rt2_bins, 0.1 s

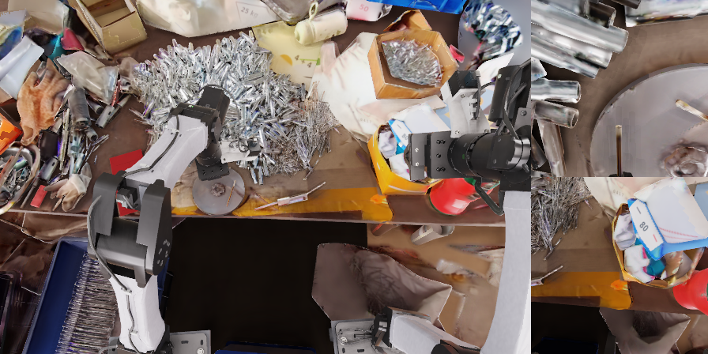R 278 -285 316, 47 -2 -88, -2 -100 2, 92. L 399 110 39, 6 -1 -100, -98 -18 -6, 3. Camera 34 10 841, 39 -2 -92, -7 -100 0

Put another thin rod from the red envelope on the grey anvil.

0 128 128 128 128 128 128 0 127 128 125 128 131 127 255
